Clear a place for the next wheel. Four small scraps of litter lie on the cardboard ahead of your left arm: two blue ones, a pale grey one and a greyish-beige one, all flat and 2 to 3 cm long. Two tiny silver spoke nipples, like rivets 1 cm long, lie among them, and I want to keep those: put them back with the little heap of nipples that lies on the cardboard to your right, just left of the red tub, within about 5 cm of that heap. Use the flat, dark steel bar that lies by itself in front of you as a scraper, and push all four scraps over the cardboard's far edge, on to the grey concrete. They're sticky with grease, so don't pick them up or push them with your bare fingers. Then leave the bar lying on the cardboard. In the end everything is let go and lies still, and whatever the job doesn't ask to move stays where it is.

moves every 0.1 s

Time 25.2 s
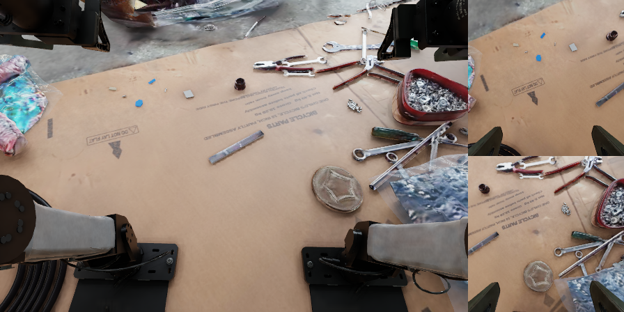C558 R570563338498588548600501501092 L435563343500587549600501497092

L498501509500505501460
L496503517501509502460
L491505529502513503460
L487502536504516504473
L487503539504519505485
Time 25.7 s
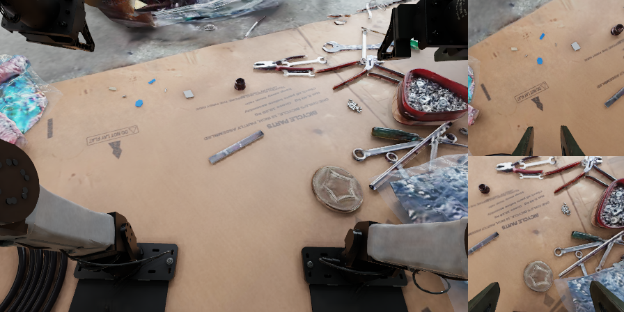C558 R570563338498588548600501501092 L431568351503589545599504486028

L488503539504521505500
L489506538503523506500
L489508538504524506500
L489510537504524505500
L488511536504524505500
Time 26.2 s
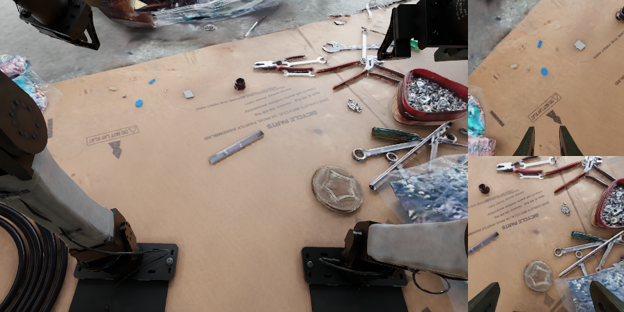C558 R570563338498588548600501501092 L426577365509591540592508461026

L488512535505523505500
L487514535506523504500
L487516533505523504500
L486517533505523503500
L486518532506523503500
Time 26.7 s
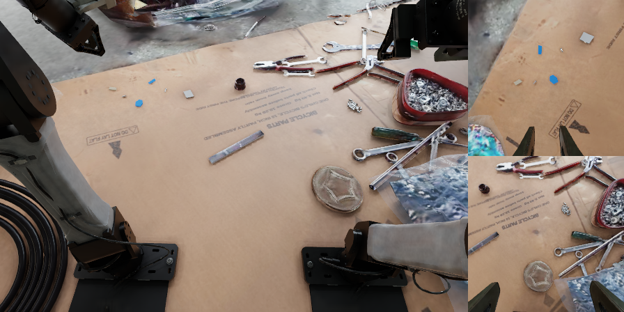C558 R570563338498588548600501501092 L421588376515592535578511438026

L486519531507522503500
L487520529507522502500
L487521528507522502500
L486523528508522502500
L486524527508521501500
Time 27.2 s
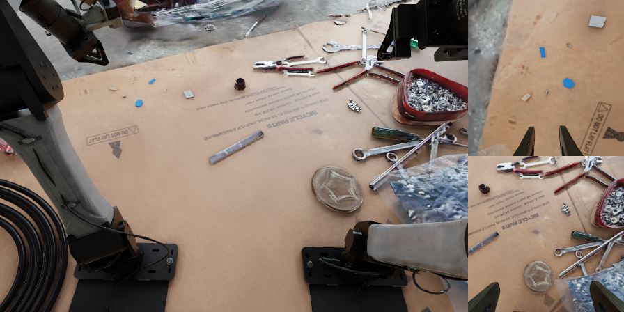C558 R570563338498588548600501501092 L415602386521592532559514421026

L487525524507520501500
L487526523507520500500
L489528520506518499500
L490530517506515498500
L493530513504512497500
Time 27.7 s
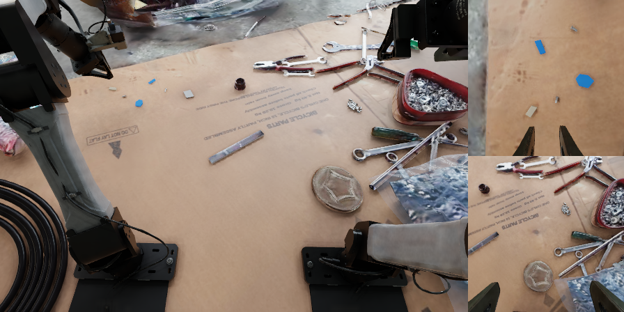C558 R570563338498588548600501501092 L411617391527592527542514410026

L495527510502509497500
L496520509502506497500
L497515508502504497500
L497510508502502497500
L497508508503501497500
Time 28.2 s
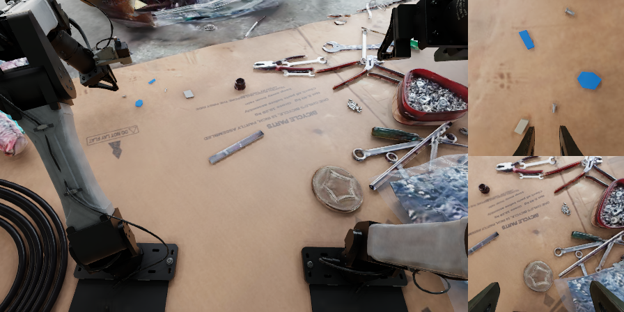C558 R570563338498588548600501501092 L411627391531593521537509407026

L497505508503500497500
L500501506502500497500
L503501504501501497500
L505500503500501498500
L507499502499501498500
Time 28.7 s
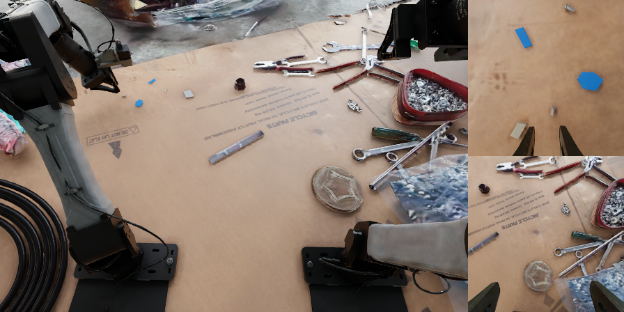C558 R570563338498588548600501501092 L411629390531593520537507407026

L508499502499501499500
L507499504499500499500
L506499505
L505499506
L503499507
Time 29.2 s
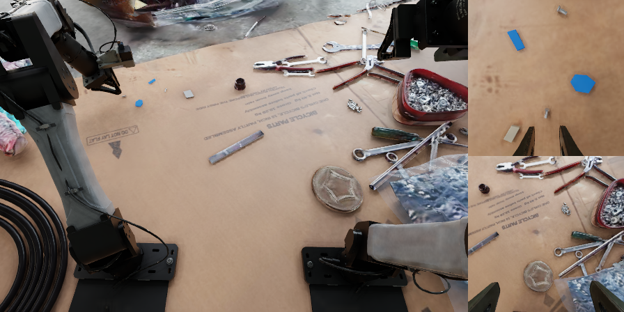C558 R570563338498588548600501501092 L413629389532593517536505407026

L502499507
L502499507
L502498507
L502498507
L502498507
L502498507
L502498507
L502498507
L502498507
L502498507
L503499505
L503499504
L503499504
L503499504
L503499504
L503499504
L503499504
L503499504
L503499504
L503499504
L503505505500500499500
L504511505499500498500
